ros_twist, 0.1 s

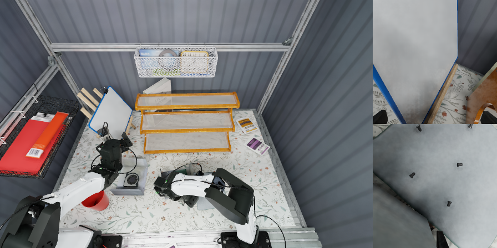R 192 -101 22, 23 -43 -87, -69 -71 16, 11. L 407 269 190, 92 29 -28, 35 -91 21, 92. Camera -79 -46 880, 63 -3 -77, -3 -100 1

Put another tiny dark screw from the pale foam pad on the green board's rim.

right_twist: {linear: {x: 0.002, y: 0.003, z: -0.022}, angular: {x: -0.05, y: 0.04, z: 0.00}}
right_gripper: {position: 0.011}
left_twist: {linear: {x: 0.000, y: 0.000, z: 0.000}, angular: {x: 0.00, y: 0.00, z: 0.00}}
left_gripper: {position: 0.092}
